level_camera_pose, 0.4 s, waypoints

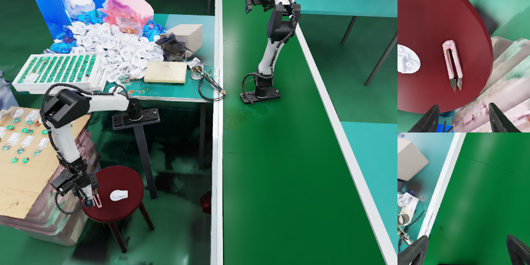R 288 556 1281, -15 88 46, 96 1 28, 94. L -478 1063 576, -8 99 9, -90 -4 -44, 59. Camera 867, 1 75 66, 100 -2 0
R572639570485588546596501528094 L380766394492599509410496456059

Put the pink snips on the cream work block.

L383770392494599509415500448059
